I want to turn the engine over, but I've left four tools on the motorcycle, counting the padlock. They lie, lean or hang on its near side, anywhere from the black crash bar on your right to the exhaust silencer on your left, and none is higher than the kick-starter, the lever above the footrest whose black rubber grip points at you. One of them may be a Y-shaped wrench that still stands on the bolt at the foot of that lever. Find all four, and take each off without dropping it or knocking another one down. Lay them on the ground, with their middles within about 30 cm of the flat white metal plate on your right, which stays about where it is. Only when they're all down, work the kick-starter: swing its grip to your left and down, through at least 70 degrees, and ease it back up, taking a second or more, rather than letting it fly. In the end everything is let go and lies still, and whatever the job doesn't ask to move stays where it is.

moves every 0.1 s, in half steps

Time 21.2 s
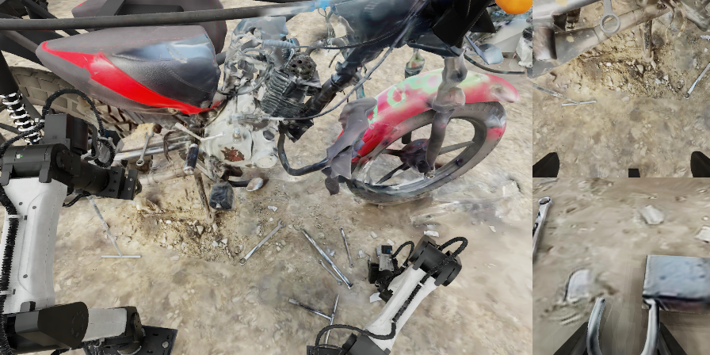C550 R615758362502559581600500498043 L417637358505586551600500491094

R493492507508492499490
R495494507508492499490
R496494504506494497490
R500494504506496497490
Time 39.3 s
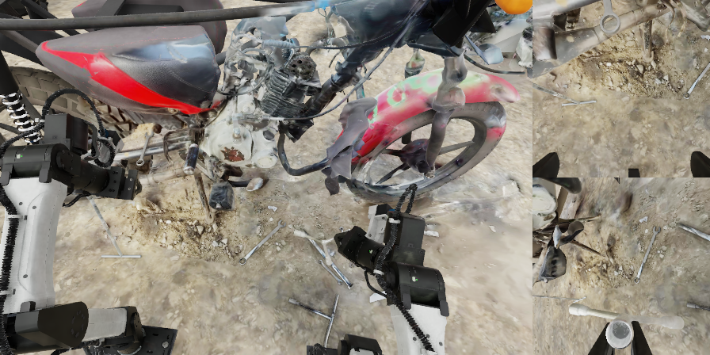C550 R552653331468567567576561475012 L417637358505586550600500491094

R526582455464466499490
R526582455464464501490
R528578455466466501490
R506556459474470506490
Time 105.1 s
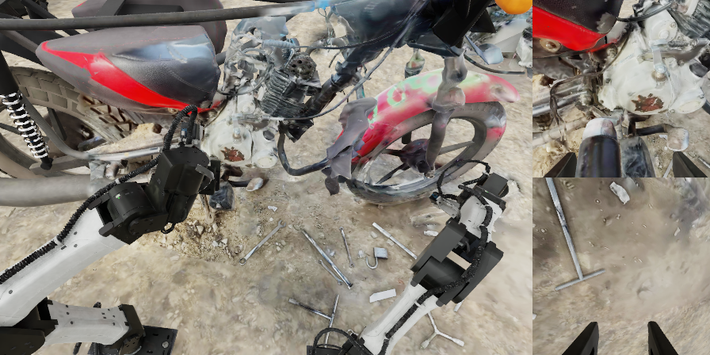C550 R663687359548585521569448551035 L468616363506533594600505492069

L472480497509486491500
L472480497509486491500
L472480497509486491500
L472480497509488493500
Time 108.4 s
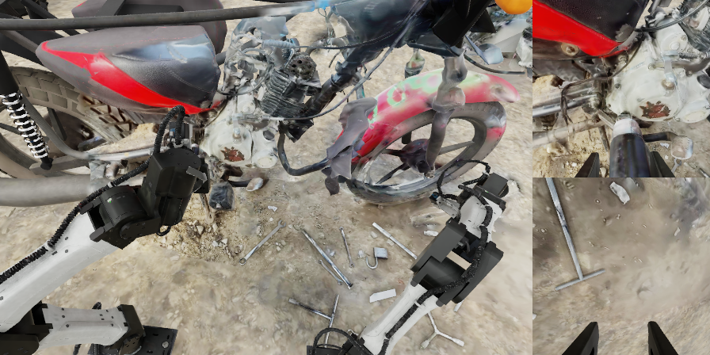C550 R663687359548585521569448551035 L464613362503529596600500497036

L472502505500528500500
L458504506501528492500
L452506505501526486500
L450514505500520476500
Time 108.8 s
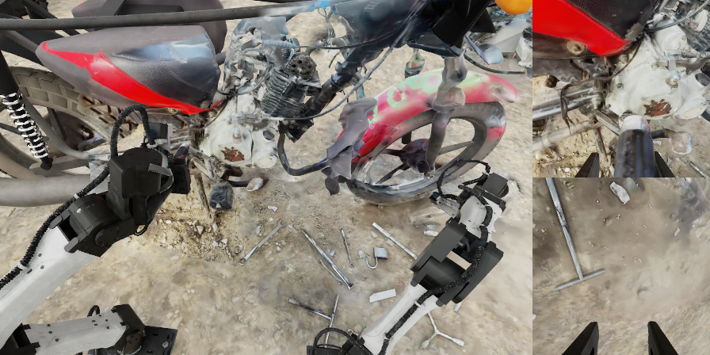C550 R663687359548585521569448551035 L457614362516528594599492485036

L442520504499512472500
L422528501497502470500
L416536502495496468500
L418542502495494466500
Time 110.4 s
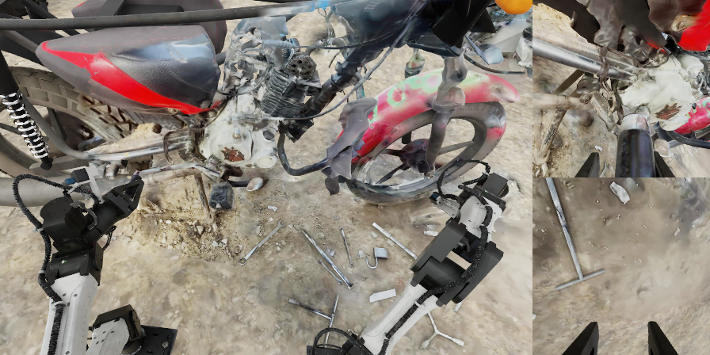C550 R663687359548585521569448551035 L424641363537509593569430480036

L481602508481504454500
L487586507480504464500
L491586507479504466500
L495582507479504468500
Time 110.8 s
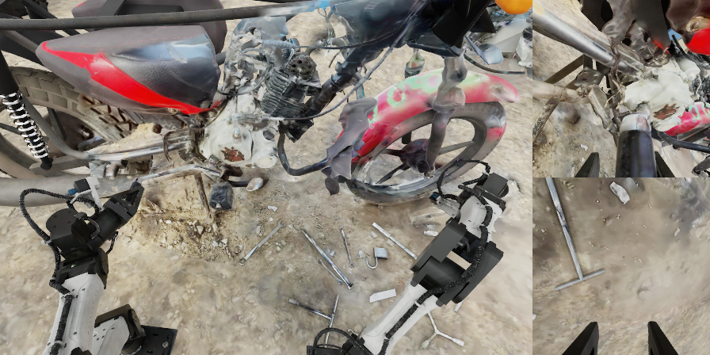C550 R663687359548585521569448551035 L423648364540503591557421478036

L492588505479502468500
L494584505477502472500
L494578503477502474500
L496570502478502476500
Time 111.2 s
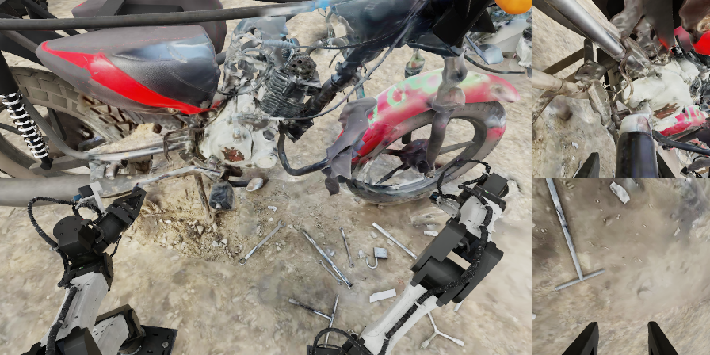C550 R663687359548585521569448551035 L423654365542500591549416477036

L496570500478502478500
L496572500476500478500
L496570500476500480500
L496570500476500480500
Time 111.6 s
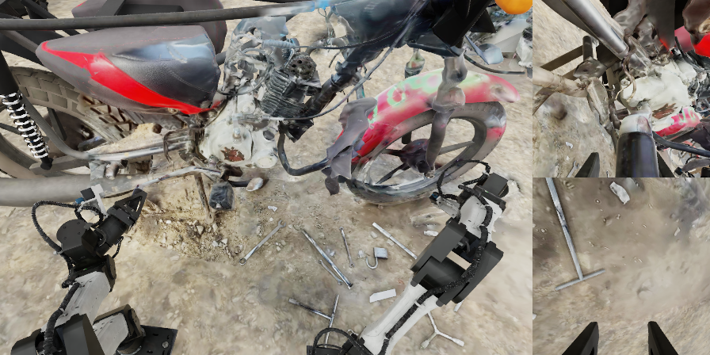C550 R663687359548585521569448551035 L423656365543497590544413476036

L498572500476500480500
L498568500474500482500
L498564498474500484500
L496558498475500486500
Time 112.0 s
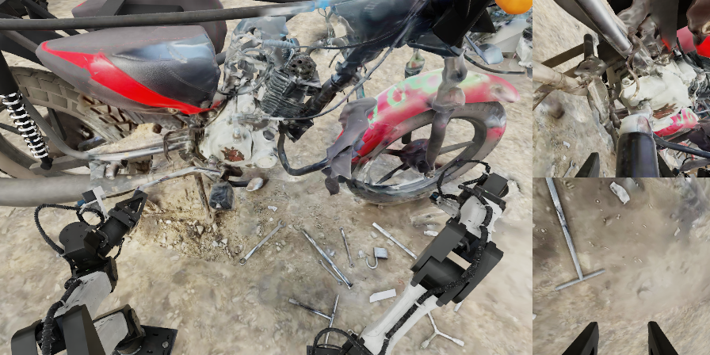C550 R663687359548585521569448551035 L423658365544496590541412476036

L496558498475500488500
L498558498475500488500
L496558498475500488500
L496558498475500488500
L496558498475500488500
L496552498475500490500
L496548498477500492500
L494536499476498498500
L492522499476496506500
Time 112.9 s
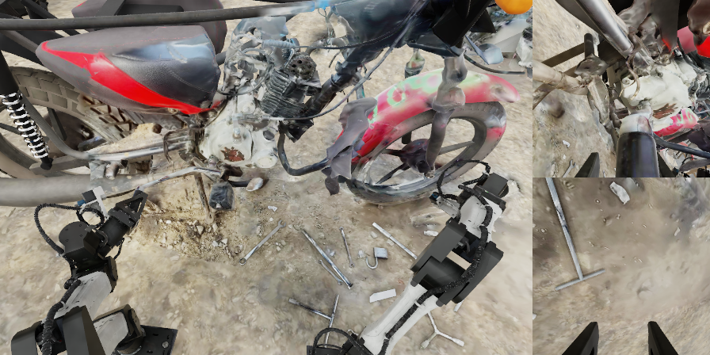C550 R663687359548585521569448551035 L423658365543497590541412477036

L492498497479494516500
L490484497482494524500
L492482499481492528500
L492488501477488530500
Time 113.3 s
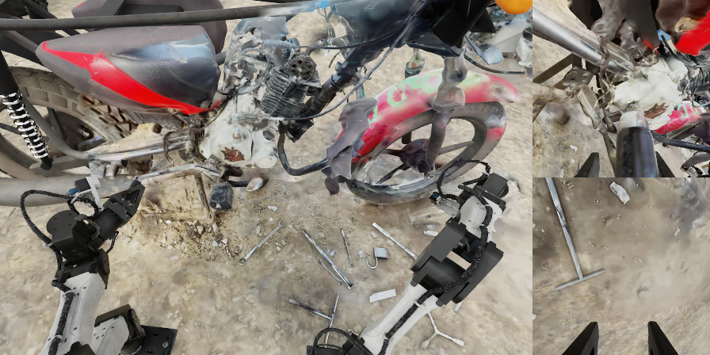C550 R663687359548585521569448551035 L424645363544499590554420473036

L494492503475484533500
L492492503477482534500
L494492505477480536500
L494492505479478536500
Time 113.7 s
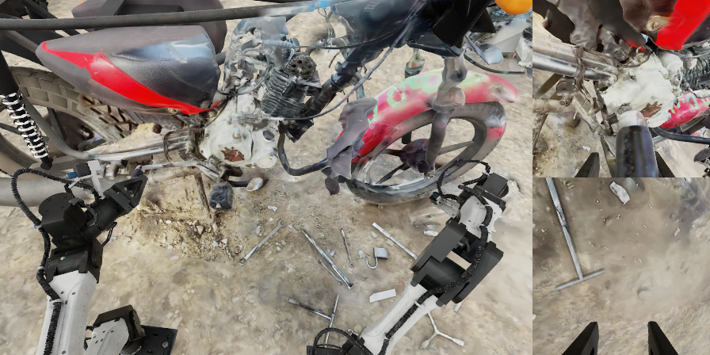C550 R663687359548585521569448551035 L429634363544506590567431472036

L498490504482476538500
L498488504484476540500
L501486506486476544500
L503486506486476546500
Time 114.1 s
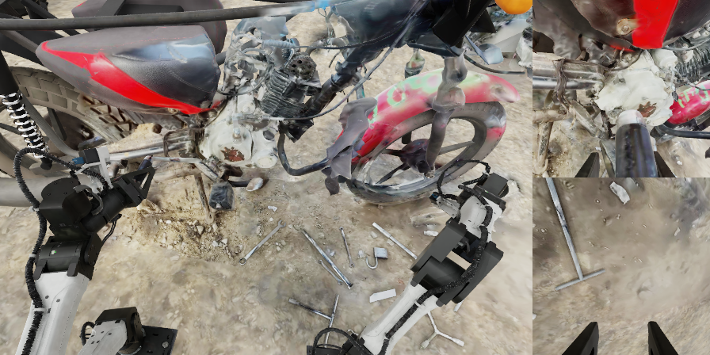C550 R663687359548585521569448551035 L436625361541511590578444471036

L507486507488476545500
L507490509488474547500
L509494513491472549500
L509492513491472551500
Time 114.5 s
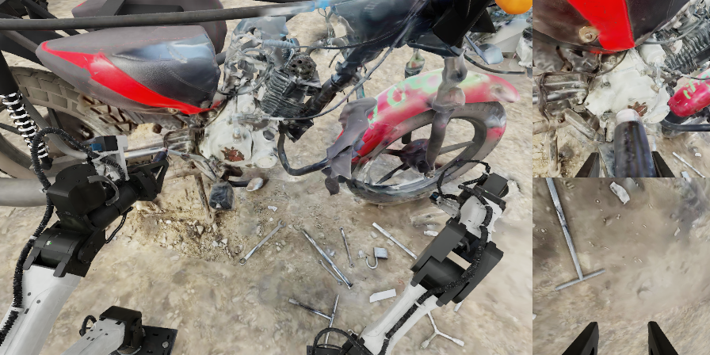C550 R663687359548585521569448551035 L447617360539516591586459470036

L509494513493470553500
L507494513493470553500
L507496513497468555500
L507500515497468555500
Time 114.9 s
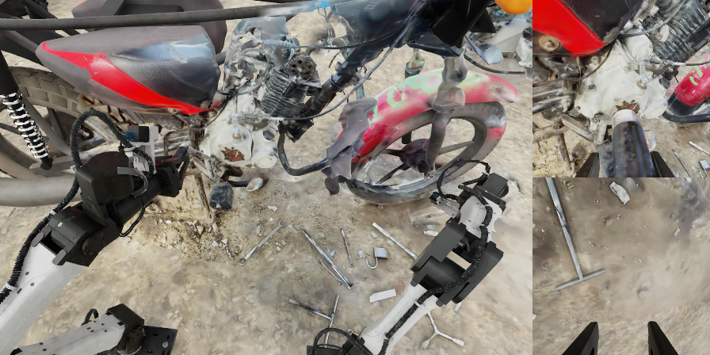C550 R663687359548585521569448551035 L458614361535523591593477471036

L506502516499464552500
L517500510499468548500
L525500506497466536500
L518502504498460524500
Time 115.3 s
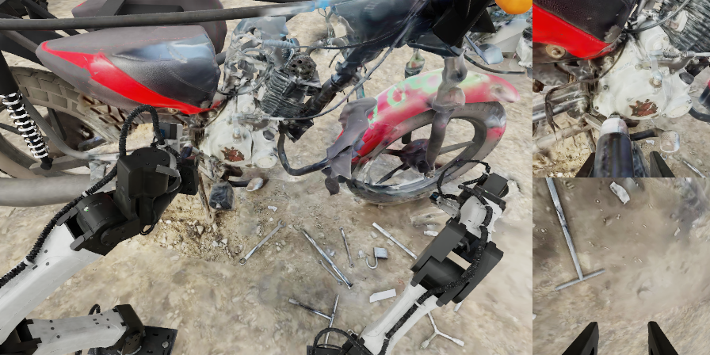C550 R663687359548585521569448551035 L463613362516528595599496484036

L511500505499466514500
L504500504499472506500
L496500504498482504500
L494500503498490504500
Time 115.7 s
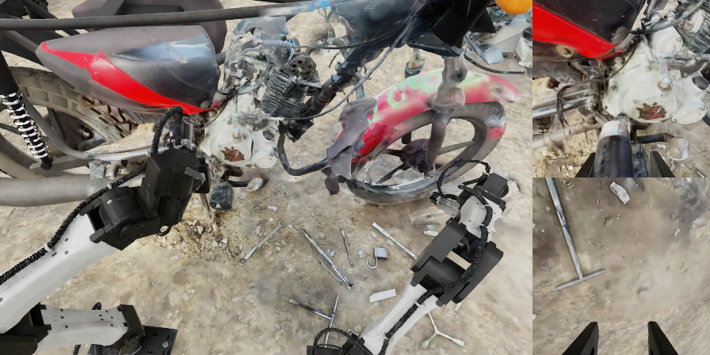C550 R663687359548585521569448551035 L465613362504528596600499496036

L494502503498494504524
L498502502496496504524
L500504502496498504514
L502504502
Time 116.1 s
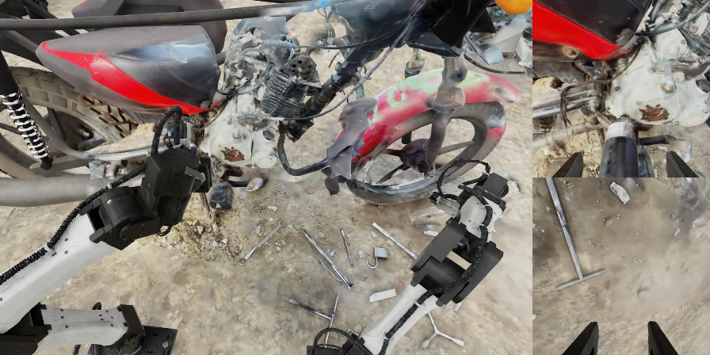C550 R663687359548585521569448551035 L464613362502527596600499498060

L502506502496500504500
L502506502496500504500
L502488502496500504513
L502470502496500504513
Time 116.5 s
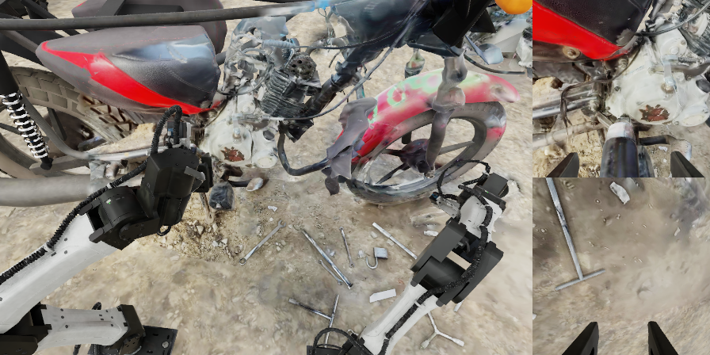C550 R663687359548585521569448551035 L464611362502527596600499498069

L500454500496502504521
L498452498495502507515
L489470491493512509511
L480486484491520513500
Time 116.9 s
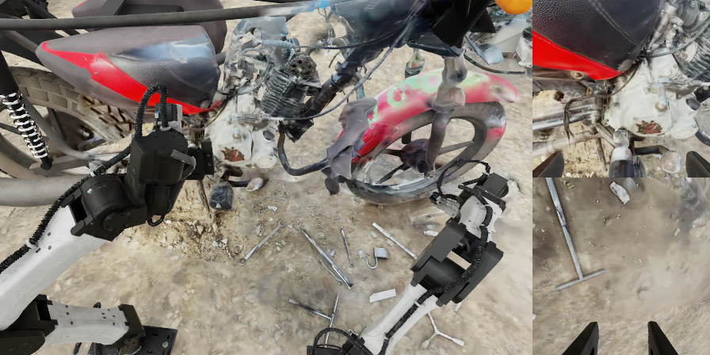C550 R663687359548585521569448551035 L464601361504525597600496497088

L476502480491530513500
L471500475493534513500
L475500470493536511500
L487510473493538511500
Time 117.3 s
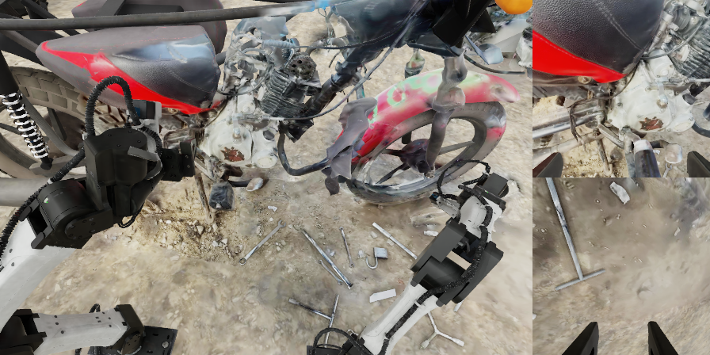C550 R663687359548585521569448551035 L457598358513524596599496488089

L496520478491538513500
L500524482489538515500
L504520480491536513500
L506518479491536511500
